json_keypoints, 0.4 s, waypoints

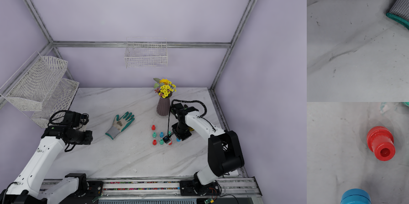R 248 -217 84, 0 0 -100, 86 51 0, 17. L 212 298 140, 33 0 -94, -1 -100 0, 49. Camera -128 -52 866, 64 -1 -77, -1 -100 1
{"right": {"points": [248.2, -216.9, 203.9, 232.0, -225.9, 83.9, 263.5, -207.4, 83.9]}, "left": {"points": [172.2, 298.1, 253.7, 211.7, 263.1, 140.5, 212.4, 332.3, 140.5]}}

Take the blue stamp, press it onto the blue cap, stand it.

{"right": {"points": [249.1, -217.1, 182.3, 240.0, -221.9, 62.3, 257.3, -211.8, 62.3]}, "left": {"points": [172.1, 298.1, 253.6, 211.7, 262.7, 140.5, 212.4, 332.7, 140.5]}}
